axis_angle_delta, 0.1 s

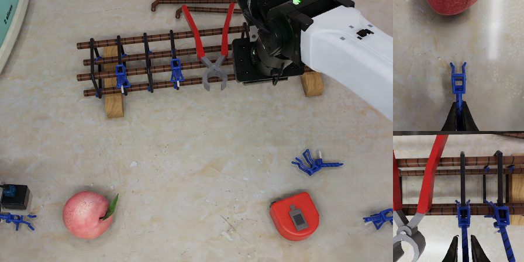R 440 -105 105, 40 4 -91, 12 -99 1, 18. L 208 323 41, -1 -26 -97, -100 2 0, 7. Camera 4 -2 710, 47 0 -88, -1 -100 -1

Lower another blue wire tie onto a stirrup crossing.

right position: 0.0 0.0 0.3; rotation: 0.28 -0.90 0.32 0.7; gripper: 1.7
left position: 0.1 0.2 0.7; rotation: 0.96 -0.11 -0.24 0.5; gripper: 0.0
